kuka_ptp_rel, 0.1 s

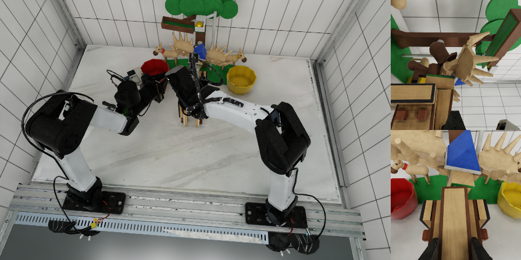R joints 49 110 82 -13 42 30, 417 2 185, 87 -1 -50, -1 -100 0, 31. L joints -22 101 36 66 9 -91, 425 100 194, 85 -52 0, 1 1 100, 0. Camera -147 -41 847, 48 3 -88, 7 -100 1

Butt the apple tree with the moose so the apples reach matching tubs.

R: PTP_REL {A1 0.01, A2 0.00, A3 0.05, A4 -0.06, A5 0.02, A6 -0.01}
R: GRIP(0.0)
